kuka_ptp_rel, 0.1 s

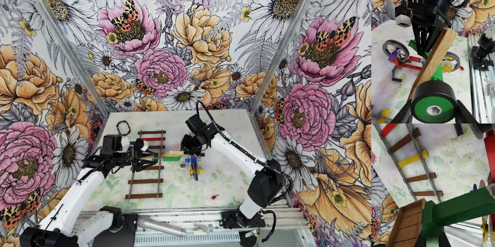R joints 36 96 88 -58 -23 62, 277 -19 207, 8 53 -84, -34 -78 -53, 14. L joints -10 62 50 -38 60 40, 220 117 251, 17 -91 -37, -97 -22 10, 47. Camera -98 -26 885, 63 -1 -77, -3 -100 0

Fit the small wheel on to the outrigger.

R: GRIP(0.0)
L: PTP_REL {A1 0.07, A2 -0.04, A3 -0.03, A4 -0.01, A5 0.04, A6 -0.02}
L: GRIP(3.0)
